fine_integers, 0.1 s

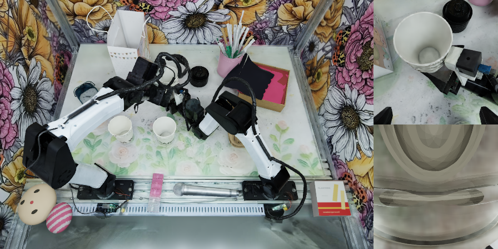R 421 84 49, 80 60 -3, 60 -80 0, 73. L 326 115 187, 58 -27 -77, -43 -90 -1, 93. Camera -183 24 889, 46 -2 -89, 0 -100 2
42066,8420,4879,-18845,-6362,-18254,7306,32560,11530,18736,27596,-6352,10016,9339

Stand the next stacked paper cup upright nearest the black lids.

42047,8440,4882,-18844,-6364,-18251,7040,36376,11715,19824,27482,-6660,9733,9415
